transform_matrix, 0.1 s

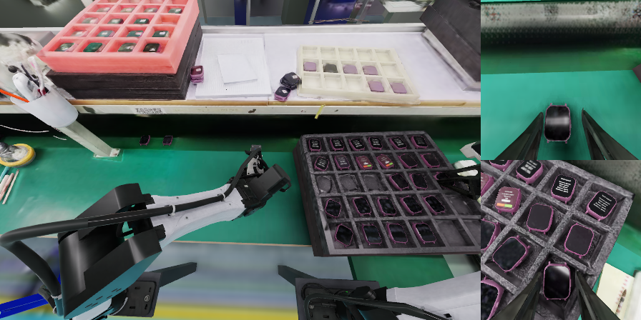R 320 -631 111, 49 31 -82, 54 -84 0, 46. L 379 -70 27, 78 -2 -63, -2 -100 1, 53. Camera 119 -40 565, 48 3 -88, 3 -100 -2
right matrix: 0.689 0.538 0.487 0.320 0.439 -0.843 0.311 -0.631 0.577 -0.001 -0.816 0.111; gripper: 0.046
left matrix: 0.632 -0.018 0.775 0.379 0.000 -1.000 -0.024 -0.070 0.775 0.015 -0.632 0.027; gripper: 0.053

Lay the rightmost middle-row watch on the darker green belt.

right matrix: 0.699 0.538 0.472 0.318 0.434 -0.843 0.317 -0.629 0.569 -0.017 -0.822 0.106; gripper: 0.045
left matrix: 0.654 -0.038 0.756 0.374 -0.032 -0.999 -0.023 -0.065 0.756 -0.010 -0.655 0.013; gripper: 0.052
